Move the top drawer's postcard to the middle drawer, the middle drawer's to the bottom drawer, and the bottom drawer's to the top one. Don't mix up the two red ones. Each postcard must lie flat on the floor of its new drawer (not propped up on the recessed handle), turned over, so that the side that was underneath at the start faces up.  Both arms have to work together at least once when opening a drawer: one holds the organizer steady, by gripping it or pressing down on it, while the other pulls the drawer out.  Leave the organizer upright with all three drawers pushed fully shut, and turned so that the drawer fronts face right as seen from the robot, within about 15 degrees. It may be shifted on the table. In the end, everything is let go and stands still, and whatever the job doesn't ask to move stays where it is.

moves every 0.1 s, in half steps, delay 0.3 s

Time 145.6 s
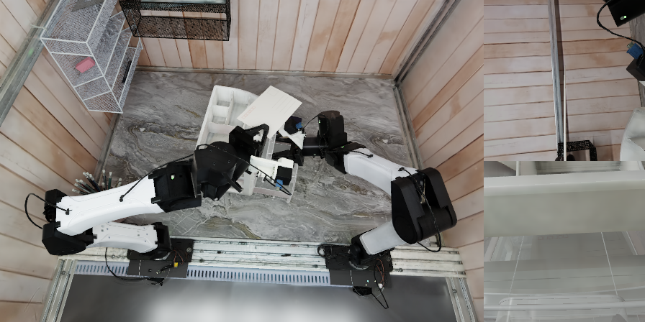C562 R520692366408536518521503598062 L513634346561513578493599489001

R576490461504494502507
R566490462504492502507
R550490465504492504507
R540490467504492504507
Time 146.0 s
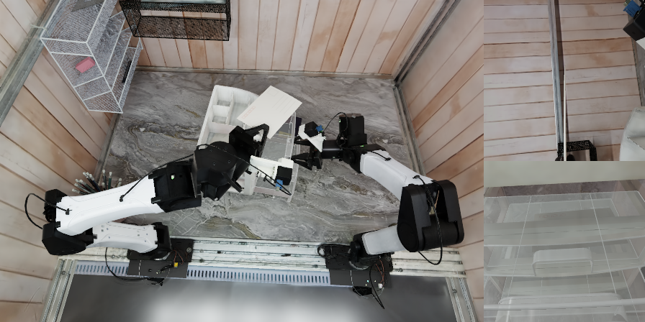C562 R533692364409536519522503598062 L513634346561513578493599489001

R526488470504492504507
R518490471504492504507
R514488473502492504507
R513488477502494506507
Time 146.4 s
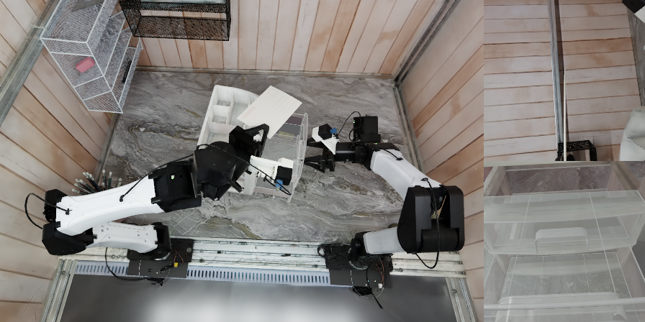C562 R542692362409537519522503597063 L513634346561513578493599489001

R515488479502494506488
R515488479502496506488
R519488479500496506481
R520494475494496506490
